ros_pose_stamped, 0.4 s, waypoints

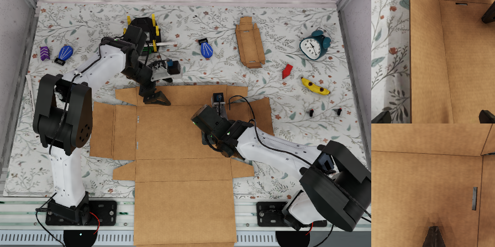R 260 -88 17, 45 4 -89, 7 -100 -1, 0. L 373 61 51, -14 -67 -73, -99 5 15, 84. Camera -6 11 867, 31 -1 -95, 1 -100 1
right_pose: {position: {x: 0.2602, y: -0.0882, z: 0.0169}, orientation: {x: -0.972, y: -0.034, z: -0.232, w: 0.013}}
right_gripper: {position: 0.0000}
left_pose: {position: {x: 0.3726, y: 0.0609, z: 0.0511}, orientation: {x: 0.661, y: -0.653, z: 0.199, w: 0.311}}
left_gripper: {position: 0.0841}

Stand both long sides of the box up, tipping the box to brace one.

right_pose: {position: {x: 0.2581, y: -0.0895, z: 0.0089}, orientation: {x: -0.974, y: -0.033, z: -0.222, w: 0.008}}
left_pose: {position: {x: 0.3446, y: 0.0708, z: 0.0551}, orientation: {x: 0.698, y: -0.610, z: 0.162, w: 0.338}}
left_gripper: {position: 0.0702}
